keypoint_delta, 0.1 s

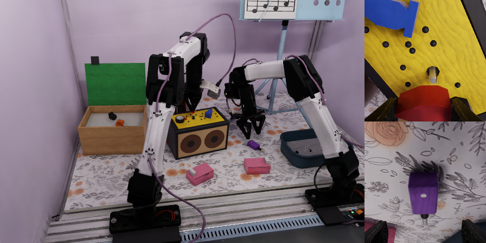R 284 630 945, 21 94 -28, 81 0 59, 53. L 44 506 948, 1 100 3, -18 3 -98, 37. Camera 688, 0 52 85, 100 -1 0

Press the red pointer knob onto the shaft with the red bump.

R500500500496500497504500503 L503500499500500507499501493
